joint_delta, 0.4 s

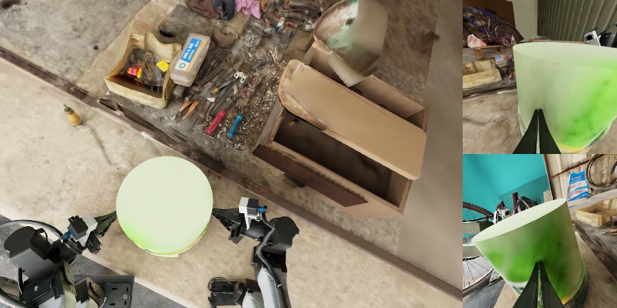R joints -11 60 15 35 -80 10, 229 -97 194, 35 94 -2, 88 -34 -32, 0. L joints 33 41 15 -10 81 34, 217 162 175, 65 -76 -9, -76 -65 3, 0. Camera 144 20 908, 33 -21 -92, 1 -98 22

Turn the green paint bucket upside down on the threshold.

R514475458478476495500 L507512534314563678500
